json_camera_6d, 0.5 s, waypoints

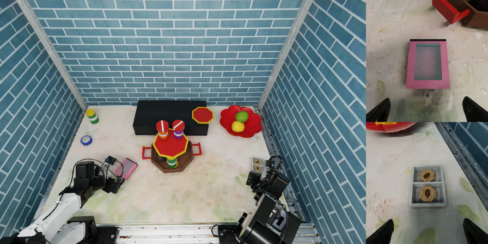R 373 261 888, 18 -19 96, 97 21 -14, 89. L -320 256 868, 31 1 95, 89 36 -29, 91. Camera 890, 1 -64 -77
{"right": {"position": [0.373, 0.261, 0.888], "rotation": [0.175, -0.959, -0.221, 0.967, 0.210, -0.144], "gripper": 0.089}, "left": {"position": [-0.320, 0.256, 0.868], "rotation": [0.343, -0.934, -0.100, 0.887, 0.357, -0.293], "gripper": 0.091}}

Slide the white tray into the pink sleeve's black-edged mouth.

{"right": {"position": [0.387, 0.243, 0.930], "rotation": [0.160, -0.957, -0.244, 0.967, 0.201, -0.156], "gripper": 0.089}, "left": {"position": [-0.306, 0.251, 0.911], "rotation": [0.348, -0.930, -0.120, 0.885, 0.368, -0.285], "gripper": 0.092}}
